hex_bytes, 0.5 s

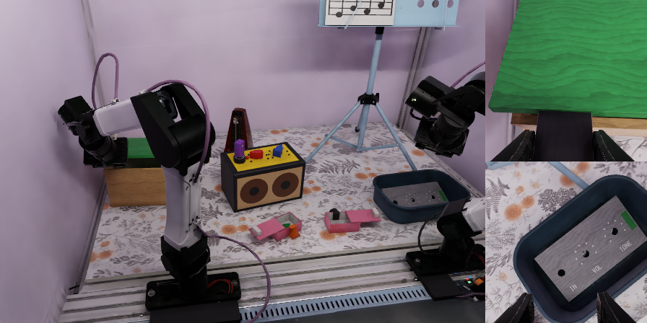R 461 454 815, 16 75 64, 90 15 -40, 33. L -334 517 859, -7 70 71, 100 0 9, 31. Camera 688, 0 52 85, 100 -1 0

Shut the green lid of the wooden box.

800800800800800800A357717ED8808127B67E1B96
